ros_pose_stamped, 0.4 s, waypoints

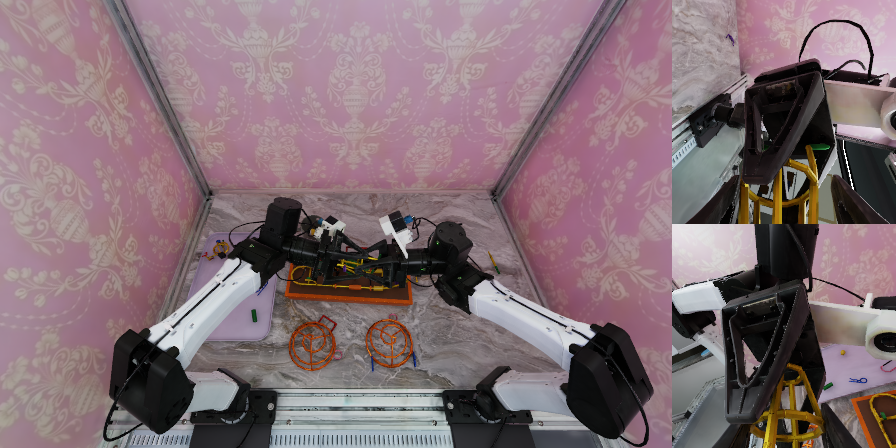R 223 7 319, -2 100 -2, 90 1 -43, 48. L 217 15 325, -16 -97 -19, 11 -20 97, 65. Camera -120 58 882, 63 0 -78, 0 -100 0
right_pose: {position: {x: 0.2234, y: 0.0066, z: 0.3191}, orientation: {x: -0.599, y: -0.387, z: -0.368, w: 0.597}}
right_gripper: {position: 0.0480}
left_pose: {position: {x: 0.2174, y: 0.0150, z: 0.3247}, orientation: {x: 0.770, y: -0.007, z: -0.097, w: 0.631}}
left_gripper: {position: 0.0649}

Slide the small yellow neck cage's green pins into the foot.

right_pose: {position: {x: 0.2234, y: 0.0066, z: 0.3189}, orientation: {x: -0.600, y: -0.387, z: -0.367, w: 0.597}}
right_gripper: {position: 0.0046}
left_pose: {position: {x: 0.2241, y: 0.0126, z: 0.3178}, orientation: {x: 0.775, y: 0.010, z: -0.087, w: 0.626}}
left_gripper: {position: 0.0637}
